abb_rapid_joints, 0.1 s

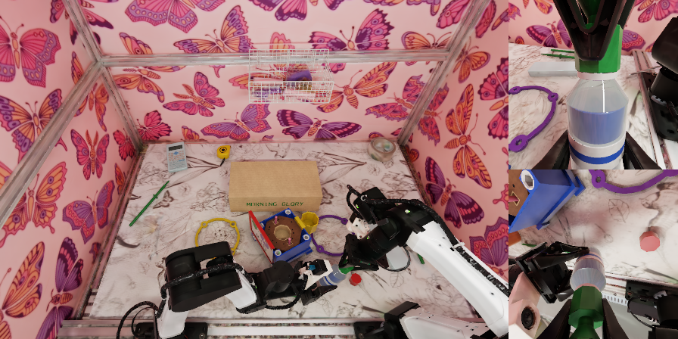R joints 24 66 59 -79 -21 32, 138 -173 158, -9 36 -93, -13 -93 -35, 29. L joints -71 112 33 65 7 1, 130 -139 81, 20 -95 -22, -98 -21 2, 47. Camera -128 62 880, 64 1 -77, 0 -100 -1
T_ROB_R: MoveAbsJ [24.1,65.7,59.1,-79.0,-21.0,32.2], vmax, fine, tool0;
T_ROB_R: g_MoveTo 28.8;
T_ROB_L: MoveAbsJ [-70.9,111.5,33.1,65.4,6.6,0.8], vmax, fine, tool0;
T_ROB_L: g_MoveTo 46.6;

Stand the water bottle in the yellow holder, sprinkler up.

T_ROB_R: MoveAbsJ [24.3,65.6,58.4,-77.9,-21.6,32.8], vmax, fine, tool0;
T_ROB_R: g_MoveTo 0.0;
T_ROB_L: MoveAbsJ [-71.0,111.3,33.0,64.8,6.3,1.1], vmax, fine, tool0;
T_ROB_L: g_MoveTo 0.5;
